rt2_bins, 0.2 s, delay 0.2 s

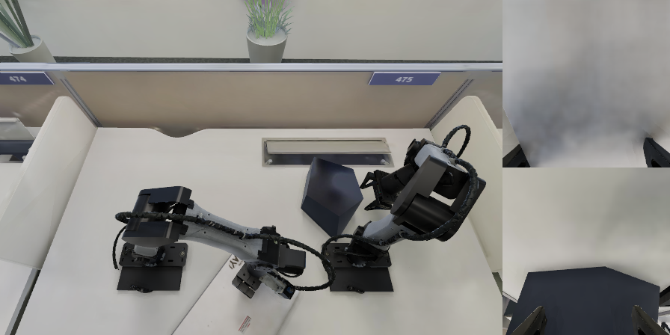R 170 -359 68, 0 41 -91, -100 2 1, 73. L -60 5 21, -11 12 -99, -81 56 16, 93. Camera -179 8 831, 52 0 -86, 0 -100 0

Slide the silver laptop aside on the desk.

0 128 128 128 128 128 128 56 139 120 131 126 134 128 0
